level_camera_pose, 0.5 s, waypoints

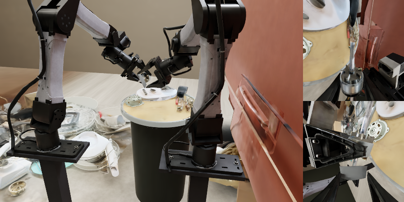R -26 249 825, -81 51 27, 53 85 -2, 59. L -25 262 889, 79 60 -7, 60 -80 -7, 42. Camera 404, 0 38 92, 100 0 0
R494562456419551527553585498059 L494565472579560493560420493042

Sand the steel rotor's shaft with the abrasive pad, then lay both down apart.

R490567444418554520553584492018 L493566474578562496562422493000
